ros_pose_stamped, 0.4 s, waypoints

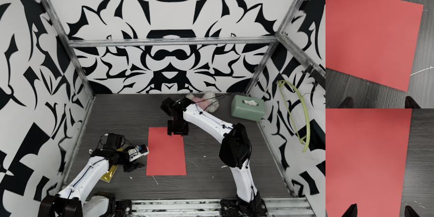R 326 -14 129, 6 4 -100, 0 -100 -4, 51. L 201 168 95, 21 -64 -74, -96 -27 -4, 52. Camera -115 60 883, 63 -1 -77, -2 -100 -1
right_pose: {position: {x: 0.3262, y: -0.0138, z: 0.1287}, orientation: {x: -0.999, y: 0.001, z: -0.032, w: 0.019}}
right_gripper: {position: 0.0510}
left_pose: {position: {x: 0.2012, y: 0.1681, z: 0.0954}, orientation: {x: 0.739, y: -0.569, z: 0.298, w: 0.205}}
left_gripper: {position: 0.0524}

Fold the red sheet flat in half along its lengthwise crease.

right_pose: {position: {x: 0.3101, y: -0.0216, z: 0.1267}, orientation: {x: -1.000, y: 0.006, z: 0.009, w: -0.002}}
right_gripper: {position: 0.0500}
left_pose: {position: {x: 0.1810, y: 0.1604, z: 0.0994}, orientation: {x: 0.714, y: -0.604, z: 0.268, w: 0.231}}
left_gripper: {position: 0.0514}
